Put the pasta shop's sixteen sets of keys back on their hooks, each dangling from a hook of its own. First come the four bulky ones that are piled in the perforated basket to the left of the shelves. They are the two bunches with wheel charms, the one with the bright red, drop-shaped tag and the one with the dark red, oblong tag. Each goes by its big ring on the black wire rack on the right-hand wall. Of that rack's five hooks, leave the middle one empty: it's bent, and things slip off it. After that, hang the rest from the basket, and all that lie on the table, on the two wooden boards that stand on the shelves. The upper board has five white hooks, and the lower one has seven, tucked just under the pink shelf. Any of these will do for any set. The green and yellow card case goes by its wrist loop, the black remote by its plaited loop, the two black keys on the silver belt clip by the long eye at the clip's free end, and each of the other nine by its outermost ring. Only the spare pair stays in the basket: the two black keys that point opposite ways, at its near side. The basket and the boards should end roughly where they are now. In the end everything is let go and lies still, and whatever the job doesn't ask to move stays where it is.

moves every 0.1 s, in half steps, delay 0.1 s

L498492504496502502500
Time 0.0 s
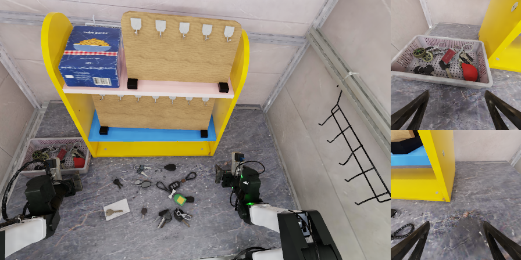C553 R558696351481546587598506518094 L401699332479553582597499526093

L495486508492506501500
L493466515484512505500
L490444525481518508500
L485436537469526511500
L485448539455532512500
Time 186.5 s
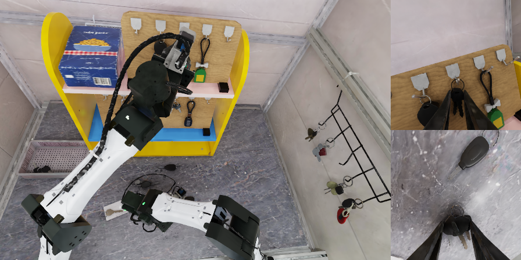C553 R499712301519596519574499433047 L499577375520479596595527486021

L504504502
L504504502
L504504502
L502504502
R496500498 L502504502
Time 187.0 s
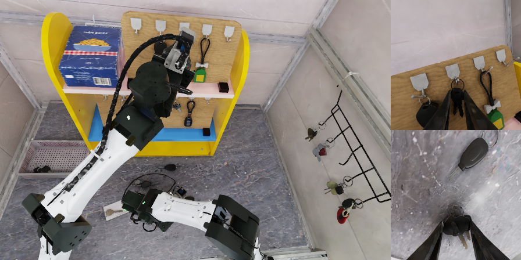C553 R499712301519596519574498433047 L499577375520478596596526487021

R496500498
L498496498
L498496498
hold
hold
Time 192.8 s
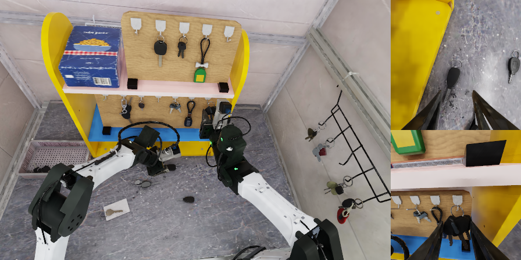C553 R528634371481507598598507518046 L495702348553583518535498406051

R494520520 L538524543510486497500
R494518522 L541534540510486499500
R497504516 L531534533508490501500
R497490510506500503500 L525528530508490501500
R497482506508500503500 L514524519504492502500
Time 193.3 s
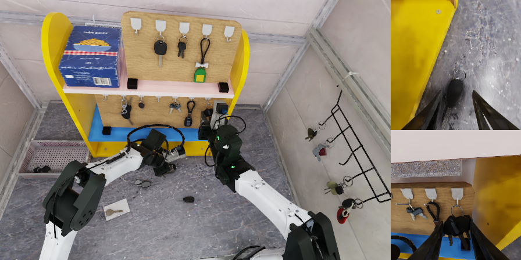C553 R528639373482512598598506518046 L501710352553582520538498408051

R497482506508500503500 L507522507498494504500
R497484506506500503500 L506514505498496504500
R497486506 L504508504
R497488506 L500508500500496504500
R498490504 L500508500500496504500
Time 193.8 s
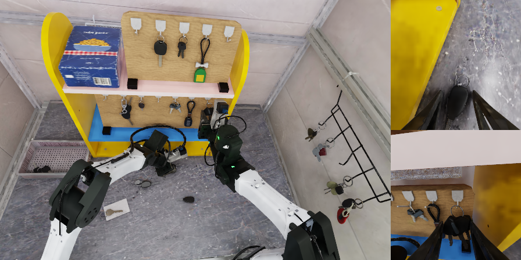C553 R528638373482510598598507518046 L502712353553582520539498408051

R500494502 L500508500500496504500
L500508500500496504500
L500508500
L498508500
L498508500
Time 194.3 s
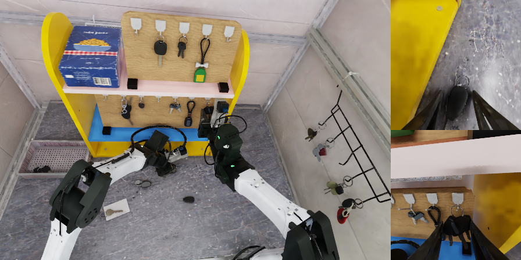C553 R528637374482508598598507518046 L503712353552583521540498408051

L496508500
L496508500
L496508498
L496508498
R500504504 L496508498498500502495
R497508506 L496508498498500502495
R497510510 L496506498498500502490
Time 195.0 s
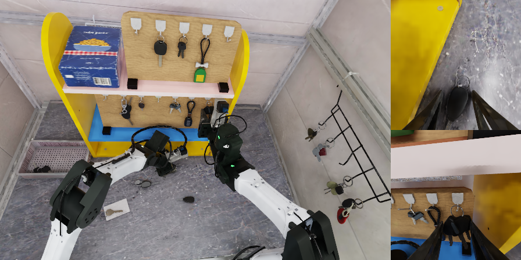C553 R528637374482508598598507518046 L503712353552583522541499409047

R497512510 L498506496496500502490
R497508510 L499506494496500500490
R497504510 L497506492496500500490
R497506512 L497506492496502502490
R499508514 L497506490496502502490
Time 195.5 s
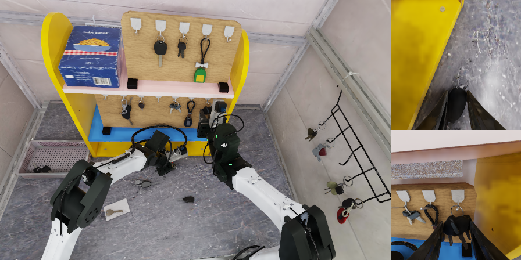C553 R527640376482509598598506518046 L503712354551583523541500409030

R499512514 L497506490496502502490
R499514512 L497506490496500502495
R499508508 L497506492496500502495
L497506492496500502495
L497506492496502502505
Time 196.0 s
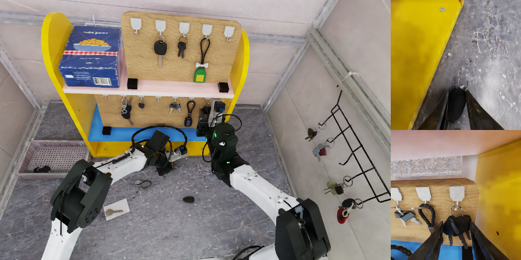C553 R527643379482509598598506517046 L503712354551583523541500409030

L497506492
L497506492
L497504492
L499504494
R500504498 L499504494
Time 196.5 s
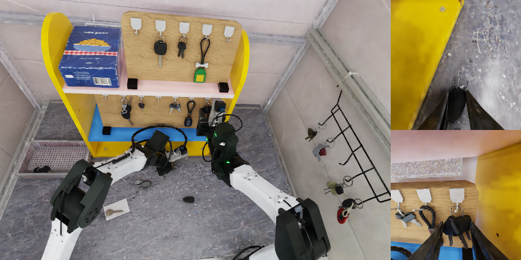C553 R527642379482508598598507518046 L503712354551583523541500409030

R500506498 L499504494
R500506498 L498504496
R500504498 L498504496
R500506498 L498504496
R500506498 L498504496
R500506498 L498504496
R500506498 L498504496
R500506498 L498504496
R500504498 L498504498
L498504498
L498504498
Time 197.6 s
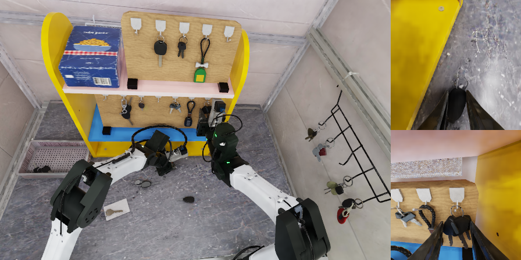C553 R527642379482508598598507518046 L503712353552583522540499409030

L498504498
L498504498
L498504498
L498504498
R500500500500500500515 L498504498
R498500500500500500515 L498504498
R498500500500500500510 L498504498
hold
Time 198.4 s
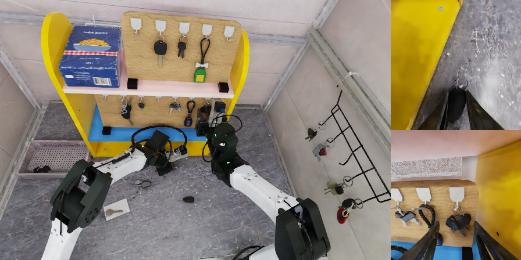C553 R527643379482508598598507518060 L503712353552583522540499408030

hold
hold
R504498476 L497466494509498493500
R508498455 L493428487519498486500
R506508428495494492500 L485392483532494479500
R499506416491488483500 L486356499547490470500
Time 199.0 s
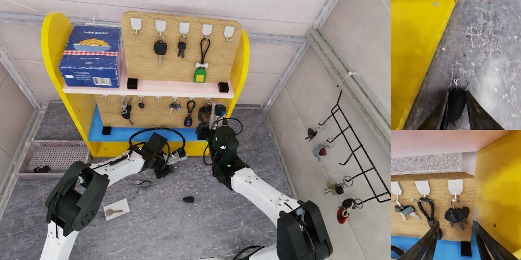C553 R528645374481510598598506518060 L499712346551583520540497408030

R480538428479474462500 L473320514563470465500
R464580447467462445500 L461282533580452459500
R452620452456450432500 L444252569590432454500
R447640445448442427500 L435240605597422446500
R437634434448434431500 L426244632597416442500
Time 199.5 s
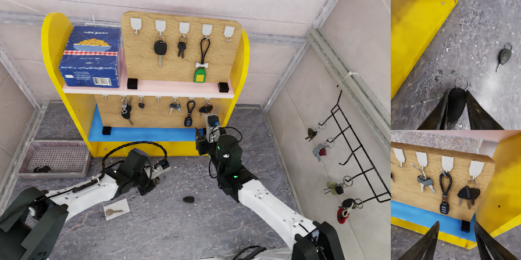C553 R524655363468531589591484539060 L485697335549575544559508420030

R430624430447428437500 L412252635592414440500
R412620422447424443500 L400248630590414436500
R405622415445420445500 L395234617592418434500
R394624408444418449495 L387220597596422430500
R390624404444420453495 L377210576601424428500
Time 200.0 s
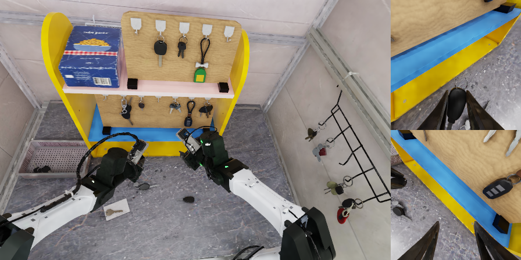C553 R507675353452567556556474579059 L468679350531550581590511458030

R394622398446424457491 L369210549601428428500
R401618395447428459494 L363210528603430429500
R425602397453438466494 L372226513598440432500
R444586403456446470500 L381244502596446436500
R471564415464460477500 L407282510587458445500
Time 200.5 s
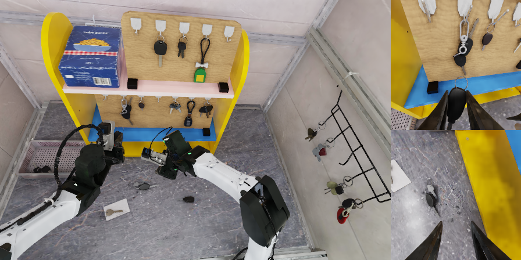C553 R487694340452586519516487598049 L449658357508521598600495493030

R484546430470470481500 L430312520578468455500
R499530446475480486500 L454338526569478466500
R506520458481488488500 L469352529561484473500
R509514467483492490500 L476338518562488477500
R509514471485494491500 L476324504562488479500
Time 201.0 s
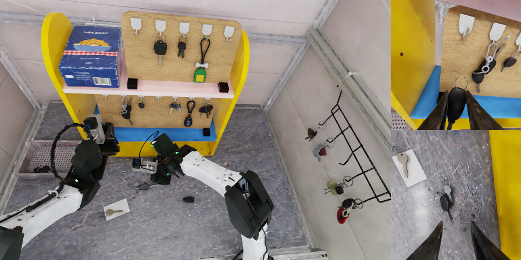C553 R483699334456590505501495600048 L442656363496511599598483505030

R509512471485496491500 L474324496562488479500
R508514473485496491500 L474328494560488481500
R508514473487496493500 L474330494560490481500
R510512479489498493500 L474330494558490481500
R507506485492498495500 L479342490556492483500
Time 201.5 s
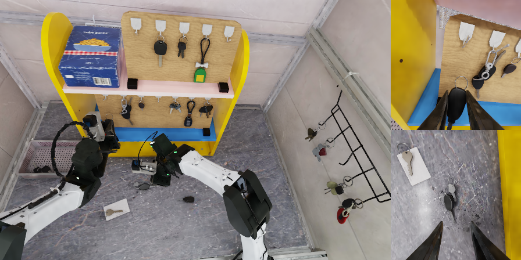C553 R483700332458591500499500600048 L441652364495507600598481506030

R505504492 L483368486547494486500
L489402485539496489500
L495434490529498492500
L499458494521500494500
L500470496514500495500
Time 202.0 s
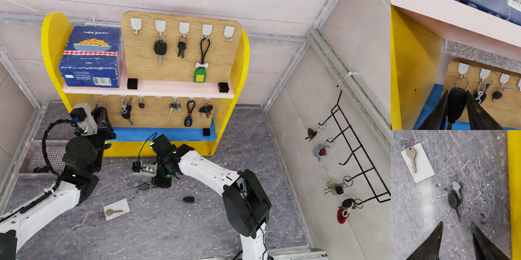C553 R484701330460592497499503600048 L439636364490489599596475507030

L500480496510502497500
L502490498
hold
hold
L502506502
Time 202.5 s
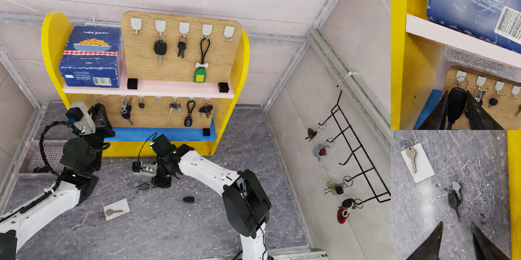C553 R484701330460592497499503600048 L439633363490483598596472505030

L502508502
L502508502
L504508502
L504508500
L504508500
L502508500
